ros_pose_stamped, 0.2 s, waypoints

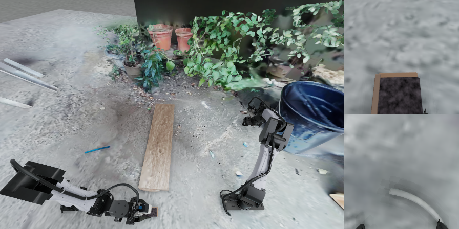R 506 -623 16, 36 -1 -93, -1 -100 0, 60. L -41 73 29, -2 -81 -59, -100 2 1, 38. Camera -125 -29 823, 67 -1 -74, 0 -100 2
right_pose: {position: {x: 0.5057, y: -0.6231, z: 0.0163}, orientation: {x: 0.983, y: -0.005, z: 0.185, w: 0.003}}
right_gripper: {position: 0.0601}
left_pose: {position: {x: -0.0409, y: 0.0726, z: 0.0291}, orientation: {x: 0.625, y: -0.635, z: 0.316, w: 0.326}}
left_gripper: {position: 0.0383}

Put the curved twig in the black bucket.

right_pose: {position: {x: 0.5011, y: -0.6260, z: 0.0141}, orientation: {x: 0.983, y: -0.015, z: 0.184, w: 0.001}}
right_gripper: {position: 0.0596}
left_pose: {position: {x: -0.0378, y: 0.0713, z: 0.0244}, orientation: {x: 0.632, y: -0.625, z: 0.324, w: 0.323}}
left_gripper: {position: 0.0279}
